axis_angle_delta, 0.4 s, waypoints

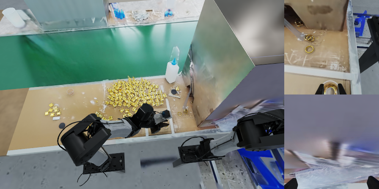R 105 -531 224, 84 -2 -55, 0 -100 3, 95. L 161 -93 72, 7 -85 -52, -100 -9 1, 20. Camera -93 47 840, 50 -3 -87, -10 -100 -2

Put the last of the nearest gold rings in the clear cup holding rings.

right position: 0.0 0.0 0.0
left position: 0.1 -0.1 -1.9; rotation: -0.81 -0.59 0.00 1.0; gripper: 1.8
